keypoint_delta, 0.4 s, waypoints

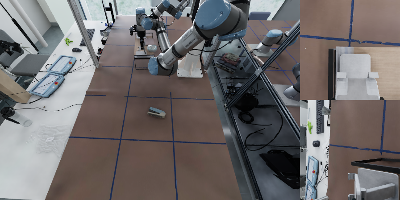R -58 735 1451, -70 72 -2, 72 70 3, 8. L -76 768 1146, 0 100 0, -4 0 100, 65. Camera 1007, 0 83 57, 100 0 0

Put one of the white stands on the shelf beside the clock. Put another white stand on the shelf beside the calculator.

R500510500475475500527525502 L501510500501500524501500477
